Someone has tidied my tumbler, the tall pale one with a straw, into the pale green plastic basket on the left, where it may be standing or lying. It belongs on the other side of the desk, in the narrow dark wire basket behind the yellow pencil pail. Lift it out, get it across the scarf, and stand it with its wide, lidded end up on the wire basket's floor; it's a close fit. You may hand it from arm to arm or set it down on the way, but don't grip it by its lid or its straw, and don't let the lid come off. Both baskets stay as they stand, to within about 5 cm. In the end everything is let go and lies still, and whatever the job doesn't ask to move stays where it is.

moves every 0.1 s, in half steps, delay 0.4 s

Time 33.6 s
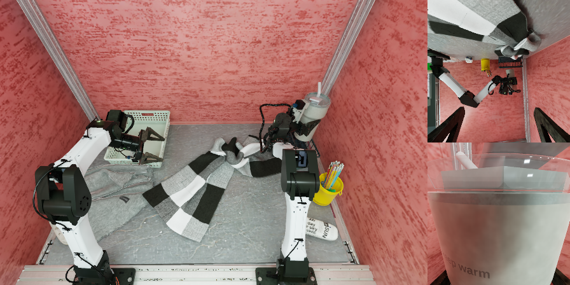C549 R604660426590487541540493409085 L451667385588547509495491599094

R505402480542500499490 L485532509497496516500
R505402480542498499490 L485530509499496517500
R505402480542498499490 L485530509499496517500
R505402480542500499490 L485530509499496517500
R505400480542498499490 L485530509499496517500
R505400480543498497490 L486530511500496515500
R505400480543498497490 L486528511500496515500
R505400480545498498490 L486530511500496515500
R505400480545498498490 L487530510499496517500
R505400480545498498490 L487530510499496517500
R505400480545498498490 L485530509499496517500
R503400479545498498490 L487528510500496515500
R502400481545498498490 L487528510500496515500
R502400481545498498490 L487528510500496515500
R505404478545498498490 L487530510500496515500
R505406478547498497490 L485528509500496515500
R506412476552498497490 L488528508498496514500
R505416474556498497490 L488526508498496514500
R505416474554498496490 L488526508499496513500
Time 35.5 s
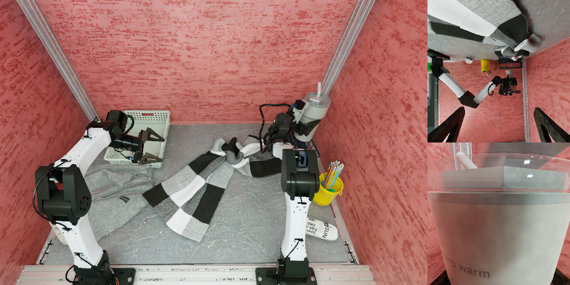C549 R604660426590488541540492409085 L451668385588548509494492600094

R504412471554498496490 L490524507499496513500
R503408473550496496490 L490524507499496513500
R503406473547496497490 L490524507499496513500
R502408475543496497490 L490524507499496513500
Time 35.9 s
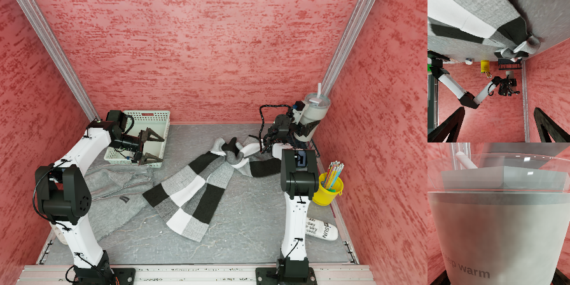C549 R604661426590486541540495409085 L450668385587548509494492600094

R502410475543496497490 L490524507499496513500
R502410475541496496490 L490524507499496513500
R502410475541496496490 L491520505498498510500
R502410475541496496490 L493518506499498508500
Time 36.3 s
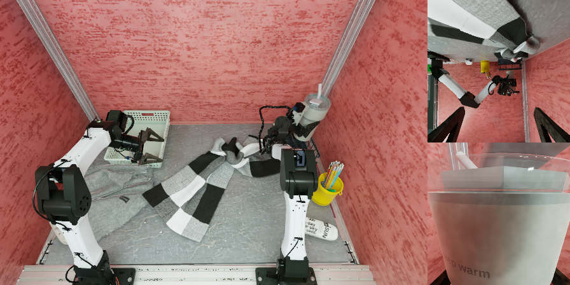C549 R604661426590484540540499409085 L450668385587549509494492599094

R502410475541496496490 L493518506499498508500
R502410475541496496490 L493518506499498508500
R502414477539496496490 L493518506499498508500
R502418477537498497490 L494516504499498508500
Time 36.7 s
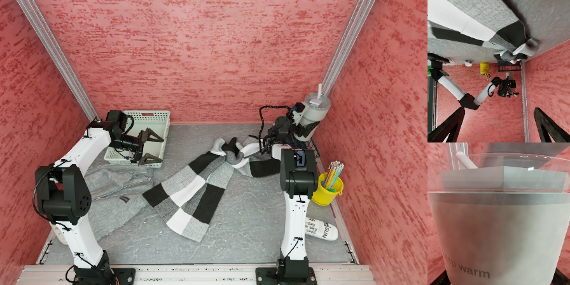C549 R604661426590484540540499409085 L450669386586550510494492599094

R501426478532498497490 L494518504499498508500
R497430481528498497490 L494516504499498506500
R499434482527498499490 L496514505
R498434484525498498490 L497514503
